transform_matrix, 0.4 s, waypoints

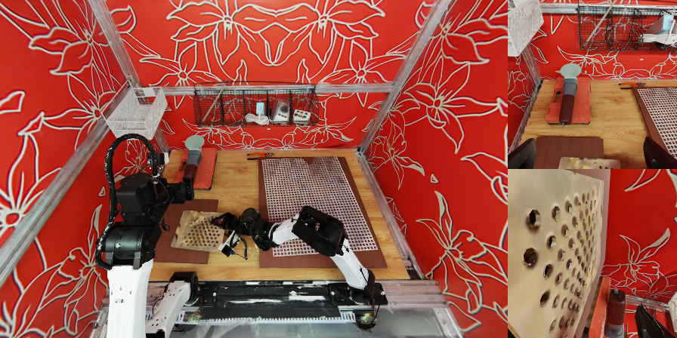R 242 222 59, 21 94 -26, 5 26 96, 77. L 244 300 393, 94 -3 -34, -3 -100 1, 89. Camera -136 63 872, 65 1 -76, 0 -100 -1
right matrix: -0.977 0.054 0.205 0.242 0.212 0.259 0.942 0.222 -0.002 0.964 -0.265 0.059; gripper: 0.077
left matrix: 0.343 -0.025 0.939 0.244 0.005 -1.000 -0.028 0.300 0.939 0.014 -0.342 0.393; gripper: 0.089

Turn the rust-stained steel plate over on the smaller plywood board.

right matrix: -0.973 0.063 0.222 0.244 0.230 0.236 0.944 0.226 0.007 0.970 -0.244 0.055; gripper: 0.076
left matrix: 0.267 -0.002 0.964 0.247 -0.001 -1.000 -0.002 0.305 0.964 0.000 -0.267 0.414; gripper: 0.090
